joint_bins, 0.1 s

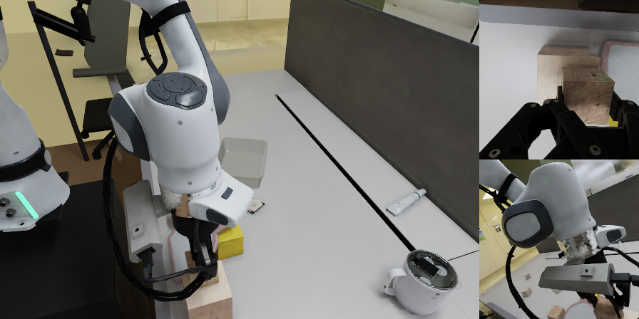R joints 1 17 -39 -147 32 158 -68, 326 -300 117, 0 0 -100, -1 100 0, 50. Camera 283 -641 607, 25 76 -60, 95 -31 1

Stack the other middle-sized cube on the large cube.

128 128 128 128 128 128 128 232
